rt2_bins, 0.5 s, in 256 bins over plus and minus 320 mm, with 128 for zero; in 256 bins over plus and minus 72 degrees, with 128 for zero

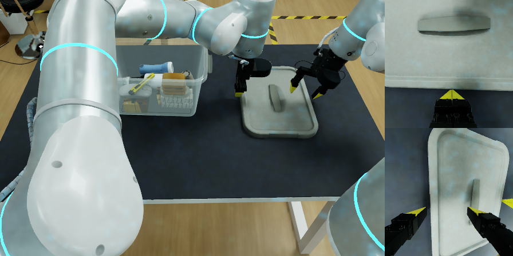R 850 -363 35, 2 29 -96, 3 96 29, 81. L 859 -140 22, 0 0 -100, -100 3 0, 0. Camera 53 44 795, 65 -2 -76, -2 -100 1

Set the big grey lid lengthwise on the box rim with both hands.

0 128 129 127 128 128 128 34 128 127 127 128 128 128 255
